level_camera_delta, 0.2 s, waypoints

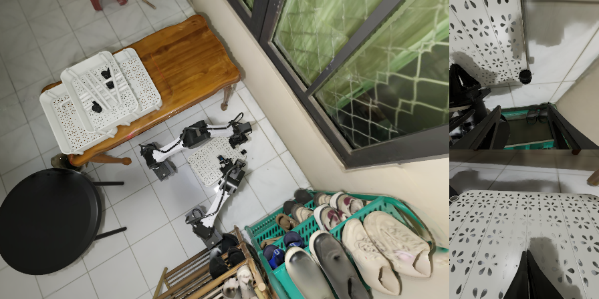R -39 1330 182, -57 58 59, 73 3 68, 0. L 99 1210 272, 25 94 -22, 85 -10 52, 68. Camera 1402, 0 98 19, 100 0 0

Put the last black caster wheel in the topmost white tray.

R499525484490503495500 L522539483493496497501
